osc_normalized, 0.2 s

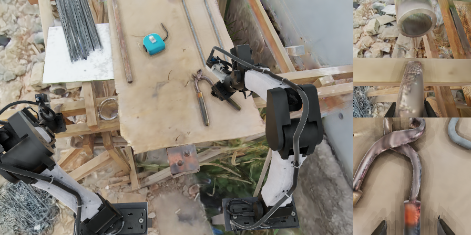R 446 -142 18, 32 29 -90, 65 -76 -1, 52. L 384 475 -29, 72 9 -69, 13 -99 0, 27. Camera -22 23 872, 39 0 -92, -4 -100 -1

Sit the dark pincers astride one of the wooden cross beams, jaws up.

[0.003, -0.001, 0.000, 0.000, 0.000, 0.000, 0.74, -0.008, 0.012, 0.003, 0.018, 0.000, 0.021, -0.30]
